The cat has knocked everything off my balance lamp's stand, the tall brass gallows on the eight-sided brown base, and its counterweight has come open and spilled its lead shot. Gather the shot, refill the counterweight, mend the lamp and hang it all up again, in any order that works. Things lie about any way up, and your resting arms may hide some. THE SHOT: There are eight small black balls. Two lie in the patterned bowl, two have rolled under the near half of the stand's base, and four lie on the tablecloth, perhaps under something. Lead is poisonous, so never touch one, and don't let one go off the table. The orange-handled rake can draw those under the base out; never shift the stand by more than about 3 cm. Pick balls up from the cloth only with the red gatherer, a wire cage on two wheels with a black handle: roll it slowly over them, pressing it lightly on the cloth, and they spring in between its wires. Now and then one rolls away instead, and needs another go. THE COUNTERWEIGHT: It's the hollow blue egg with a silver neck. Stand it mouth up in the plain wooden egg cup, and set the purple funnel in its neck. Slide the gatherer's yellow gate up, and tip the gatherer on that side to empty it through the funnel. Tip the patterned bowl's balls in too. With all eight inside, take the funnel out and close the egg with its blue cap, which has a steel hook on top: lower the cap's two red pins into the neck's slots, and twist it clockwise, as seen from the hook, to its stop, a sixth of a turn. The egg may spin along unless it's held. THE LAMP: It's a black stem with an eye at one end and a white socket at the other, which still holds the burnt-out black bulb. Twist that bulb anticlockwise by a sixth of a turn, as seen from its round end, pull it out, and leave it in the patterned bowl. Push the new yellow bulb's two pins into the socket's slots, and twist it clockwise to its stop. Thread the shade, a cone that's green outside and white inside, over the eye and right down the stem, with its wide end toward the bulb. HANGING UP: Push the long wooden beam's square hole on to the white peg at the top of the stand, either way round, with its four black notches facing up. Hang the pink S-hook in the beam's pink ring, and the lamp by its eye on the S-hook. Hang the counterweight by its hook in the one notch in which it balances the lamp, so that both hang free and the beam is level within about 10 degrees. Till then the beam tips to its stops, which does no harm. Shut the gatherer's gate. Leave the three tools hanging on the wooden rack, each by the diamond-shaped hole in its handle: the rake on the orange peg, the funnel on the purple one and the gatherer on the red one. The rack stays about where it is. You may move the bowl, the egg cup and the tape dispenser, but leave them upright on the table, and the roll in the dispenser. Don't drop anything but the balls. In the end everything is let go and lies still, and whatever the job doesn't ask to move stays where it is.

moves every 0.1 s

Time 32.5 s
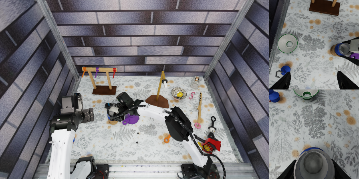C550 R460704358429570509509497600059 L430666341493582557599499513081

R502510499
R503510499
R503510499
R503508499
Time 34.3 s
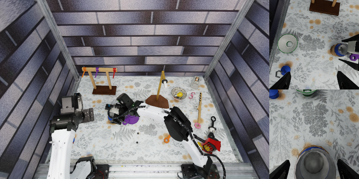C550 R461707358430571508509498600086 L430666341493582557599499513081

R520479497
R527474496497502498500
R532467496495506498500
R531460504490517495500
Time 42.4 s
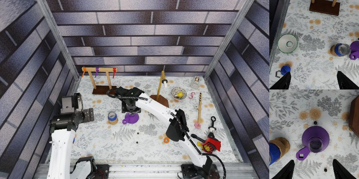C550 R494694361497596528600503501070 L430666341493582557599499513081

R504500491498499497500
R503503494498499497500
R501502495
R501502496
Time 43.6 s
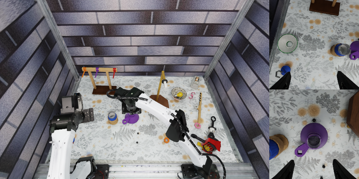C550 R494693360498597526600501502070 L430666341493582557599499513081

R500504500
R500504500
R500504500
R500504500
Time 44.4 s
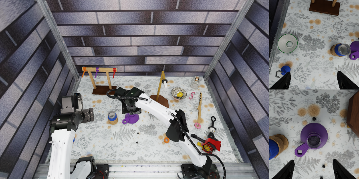C550 R494693360498597526600501502070 L430666341493582557599499513081

R500503500
R500503500
hold
hold
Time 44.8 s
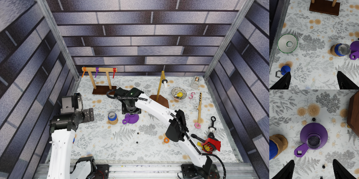C550 R494694360499597526600501502070 L430666341493582557599499513081

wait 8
R501500502500501500500
R501500504500502500500
R501500504
R501499504
R502498503
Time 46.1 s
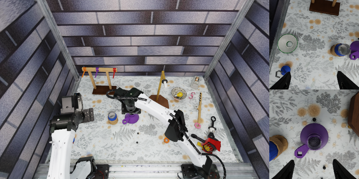C550 R494694360499597526600501501070 L430666341493582557599499513081

R502498502
R503498502
R503498502
R503499502
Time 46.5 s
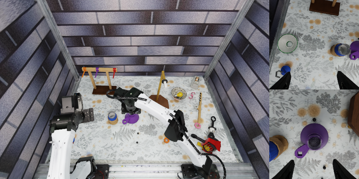C550 R494694360499597526600500501070 L430666341493582557599499513081

R502498501
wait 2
R497506505501499502500
R495514510502498504500
R496527512501499503500
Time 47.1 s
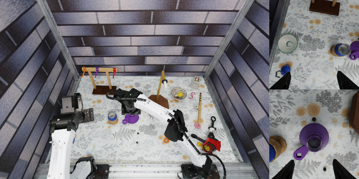C550 R494699360501597525600499501070 L430666341493582557599499513081

R498531514501499504500
R497523514501499504500
R498520511500499503500
R496509507501498504500
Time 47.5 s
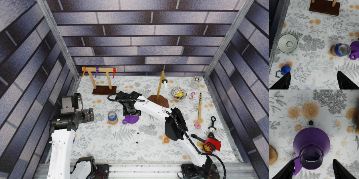C550 R495707363501597525600499500070 L430666341493582557599499513081

R497509503500498503500
R498507500
R497501501
R498500501499498502491
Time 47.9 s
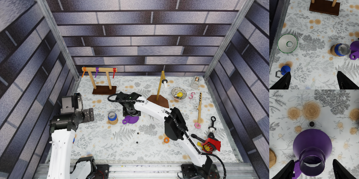C550 R495709364501597525600499500068 L430666341493582557599499513081

R498501500499498502491
R499501500499499501490
R500501500499499501494
R500500500499500501492
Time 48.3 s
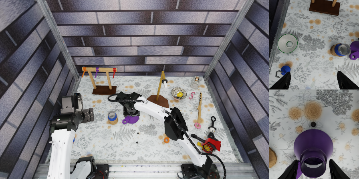C550 R495710364500597525600500501056 L430666341493582557599499513081

R500500500499500501494
R500497500500501500460
R500494501501502500460
R500494501502502500460
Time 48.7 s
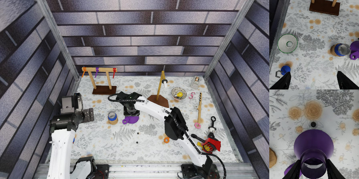C550 R495710364499597524600501501047 L430666341493582557599499513081

R499494502502502501460
R499494502502501500460
R500494501
R500494501
R499494502
R500494502
R500494502
R500495501
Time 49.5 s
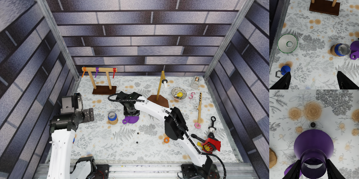C550 R495710364499597525600501501047 L430666341493582557599499513081

R499495501
R499496501
R500497501
hold
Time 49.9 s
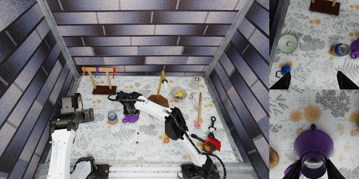C550 R495708365499597526600501500047 L430666341493582557599499513081

hold
hold
hold
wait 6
R499500499500500501524
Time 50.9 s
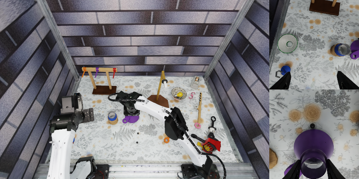C550 R495709365500597525600500500048 L430666341493582557599499513081

R499499500500500501524
R500487495499500500522
R501474491
R502462489
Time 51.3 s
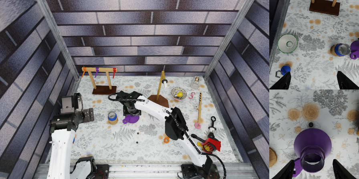C550 R496706364501597525600500500070 L430666341493582557599499513081

R503456488
R500462489
R498472490500500500500
R500487491
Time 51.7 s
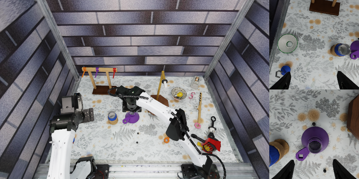C550 R495693363497596527600504499070 L430666341493582557599499513081

R502501492498500497500
R502506494498500497500
R501505497
R500505497
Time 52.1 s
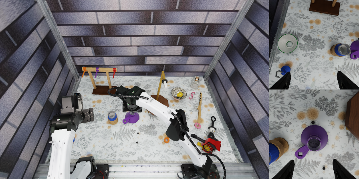C550 R495693362498596527600502499070 L430666341493582557599499513081

R500505497
R499505497
R499504498
R499504499
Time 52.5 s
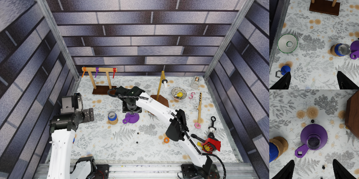C550 R495693361499597526600502499070 L430666341493582557599499513081

R500504501
R499504501
R499504501
R499504501
R499504501
R499503501
R499503501
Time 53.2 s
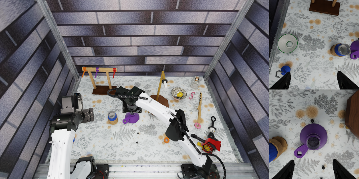C550 R495694361499597526600501499070 L430666341493582557599499513081

hold
hold
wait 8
R499507506500500502500
R497515511501500503500
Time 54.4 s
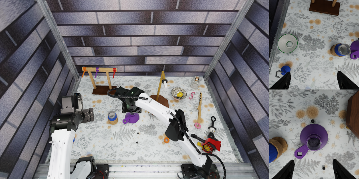C550 R495695361499597526600501499070 L430666341493582557599499513081

R497529512
R498537511499500501500
R500532511
R500525510499500501500
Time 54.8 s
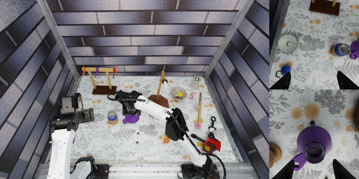C550 R495705363500597525600500498070 L430666341493582557599499513081

R501519506
R500512504
R501508502498499501496
R502508501
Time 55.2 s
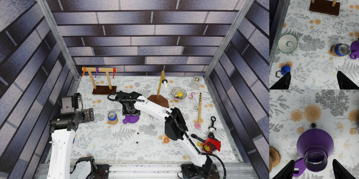C550 R494707364499597526600501498068 L430666341493582557599499513081

R503508500498499500492
R504508500497499500494
R503506500498499500492
R501502500499499500494
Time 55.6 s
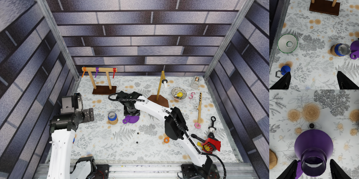C550 R495709365500597525600501499058 L430666341493582557599499513081

R500502499499499500492
R499501498499499500494
R499498499500500500460
R498495499501501500460
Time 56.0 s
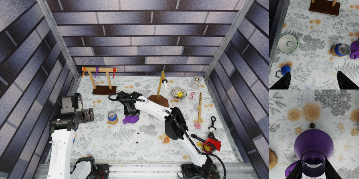C550 R495709365499597524600501499040 L430666341493582557599499513081

R499496499501501500461
R498495500501501500461
R498495500502501501461
R498495500
R498496500
R499496500
R499496500
R500496501
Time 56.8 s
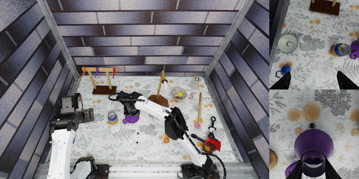C550 R495709365499597524600501499040 L430666341493582557599499513081

R501496501
R501496501
R501496501
R501496501
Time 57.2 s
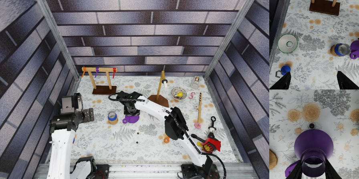C550 R495709365499597524600501498040 L430666341493582557599499513081

R501496501
R501497501
R500497501
R500497501
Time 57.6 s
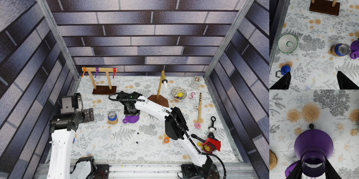C550 R495709365499597525600501498040 L430666341493582557599499513081

R500497501
R500497501
R500497500
R499497500
R499497500
R499497500
R499497501
R499497501
R499497501
R500485498499500499490 L507491507503509501500
R503473497 L515482513505518501500
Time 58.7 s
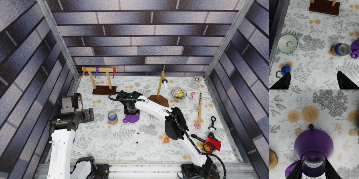C550 R495706365499597526600502498040 L431666341494582558599500510081

R500466498498500502490 L523468516509529502500
R500472496496500503490 L530458516513536502500
R497469493490502514490 L534454511515540502494
R491464491485503525490 L538455506515542502494
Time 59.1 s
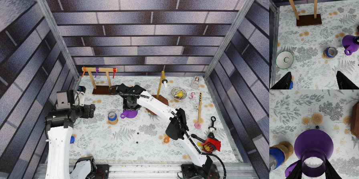C550 R493692365490596526599511498040 L437653346511574567598502480077

R490460492482503532490 L540459501515542501493
R487450495482504537490 L541462498515542501500
R479446497483504540490 L541466495515542501494
R472448497483502542490 L541468494516542501495
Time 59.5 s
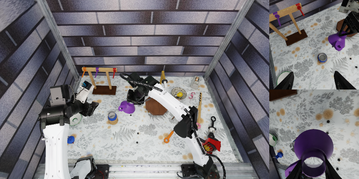C550 R492675366460590517590542487040 L447642347535564568584510447069

R468452497483501542490 L539474495517542500493
R468452497483501542490 L537478496518542500500
R469454497485501539490 L533485500518540499500
R471455495488500537490 L531490503518539498500
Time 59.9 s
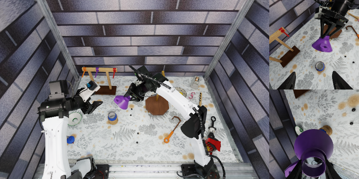C550 R487664366432573508569567474040 L455637348558555559559521422064

R476467494491499529490 L527498506516532498500
R481478495494498522490 L524502508514526498500
R485486499496497515490 L522505506510516498500
R489491501498497511490 L521509505504510498500
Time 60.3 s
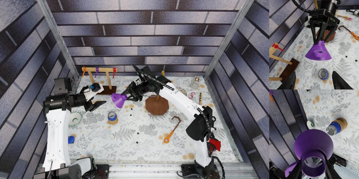C550 R483658364421561506557576469040 L461639352570550551542529414064

R492493502499497508490 L516506503502506498500
R494496502499497506490 L509500501501503498500
R495497501499497505490 L505499500
R496498501499497504490 L504501499
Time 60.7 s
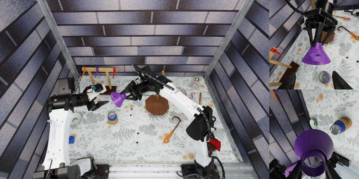C550 R482656365418558505554579469040 L463640353571549550540531414064

R496501500500498503490 L504501498
R497503500 L504502498
R498504500 L504502498
L503501498
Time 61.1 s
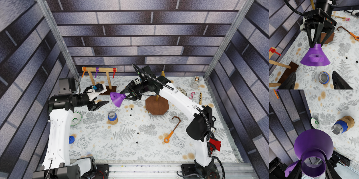C550 R482657365417556503552580470040 L463640352572549549540530413064

L502499498
L502499499
L502499499
L501499499
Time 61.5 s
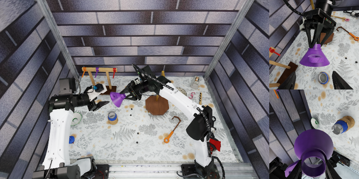C550 R482657365417556503552580470040 L464641352572549549540529413064

L501499499
hold
hold
hold
L504503505502499501500
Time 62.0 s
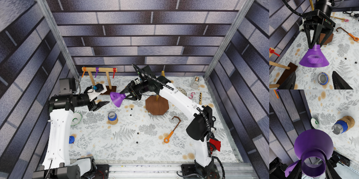C550 R482657365417556503552580470040 L464640352573548549539529413064

L509506510502498502500
L515511514502498502500
L516513519501497503500
L512514519500496503500
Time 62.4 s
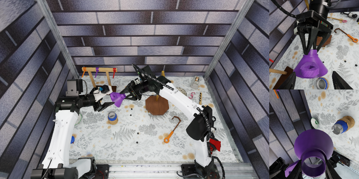C550 R482657365417556503552580470040 L471644353575548546536529411064

L508513518500496503500
L502510516500496503500
L498508514499496503500
L496506511500496502494
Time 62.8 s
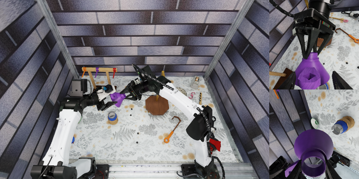C550 R482657365417556503552580470040 L473646356574548546536529411062

L496505509500496502494
L496504508500496502492
L497503507500497503495
L498503506500498502493
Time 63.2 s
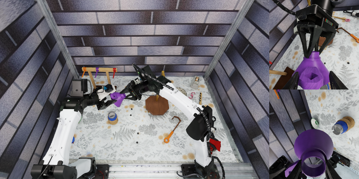C550 R482656365417556504552580470040 L473647357573549548538529412052

L499503505500498502495
L499501503500499501492
L500500502500500500495
L500497500501500500460
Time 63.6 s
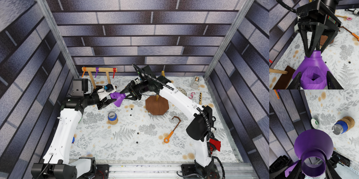C550 R482656365417556504552580470040 L472647358572550548539529413039

L501494498502500500460
L501493497502501499466
L501494498502501499466
L501494498502501499466
L501494497
L501494497
L501494498
L501494498
L501494498
L501494498
L501494498
L501495498
L501495498
R500502500 L501495498
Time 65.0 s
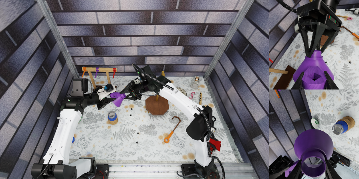C550 R481656365417555503552580471040 L472647358572550549539530413034

R500502500 L502496498
R500502500 L502496498
R500502500 L502496498
R500502500 L501496499
R500502501 L502496499
R501502501 L502496499
R501502501 L502496499
R501502501 L501496499
R501502501 L501497500
R501502501 L502497499
R501502501 L502497499
R501502501 L501497500
R501502500 L501497500
R500503500 L501497500
R500503500499500499522 L502497500
R501503500499500499522 L502498500
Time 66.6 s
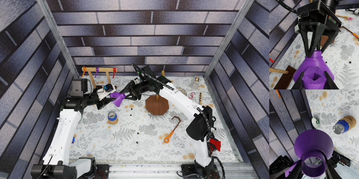C550 R481656365417555504552580471050 L473646357573548549538531413034

R501503500499500499521 L502498500
R500503498 L497506503499498502490
R500503498 L496510505498497503490
R500503498 L496510505498496503490
R500503498 L496510505498496503490
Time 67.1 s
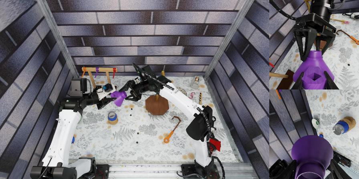C550 R482656365417555504552580470061 L474644356575546548537531412034

R500503498 L496510505498497503490
R500503498 L496509505498497503490
R500502498 L496509505498497503490
R500502498 L496508504498497502490
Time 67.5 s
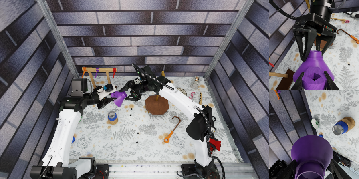C550 R482657365417556504552580470061 L474644356574547548537531412034

R500501498 L496507504498497502490
R500499498 L496505503499498502490
R500497498 L497503502
R500496499 L499501501
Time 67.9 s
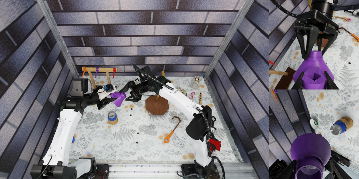C550 R482658365418557503553579469061 L473646357573549548538531413034

R499495500
R499495500
R499495499
R499496499
R499496500
R500496500
R499496500
R499496500
R499496500
R500497500
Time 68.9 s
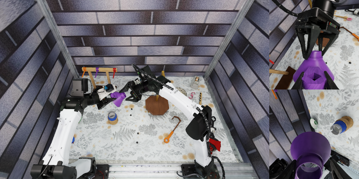C550 R482657365418557503553579469061 L473646357572549549538531413034

R500497501
R500497501
R500497501
R500497501
R499498501
R500498501
R500497501
R507494500 L498505499501501510490
R513490498501499500500 L495511499503501522490
R520487498 L494516498504502532490
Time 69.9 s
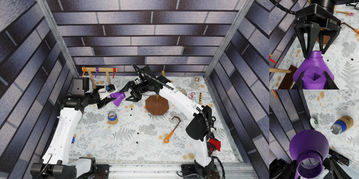C550 R482658365418557502553579470061 L473647358567555549533537413034

R526483498500500500500 L493521495503502538490
R525479498 L490526493502502541490
R520478496 L487529492501502543490
R512483495 L484529492501502544490
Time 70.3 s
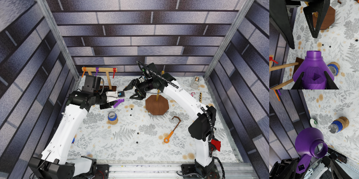C550 R488654366418557503553579470061 L475652356547573549511550414034

R508489494 L482527492501502544490
R506492495 L481525492502502544490
R506493496 L480523493502502544490
R506492496 L480523493502502544490
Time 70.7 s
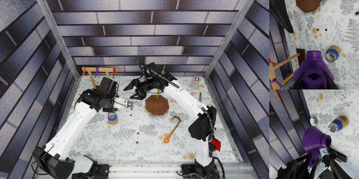C550 R488653365418557502554579470061 L475659353519586548483551416034

R506492497 L480522493503501544490
R505492497 L480520493504501544490
R504494498 L479518493505500544490
R502498499 L479518494506501545490
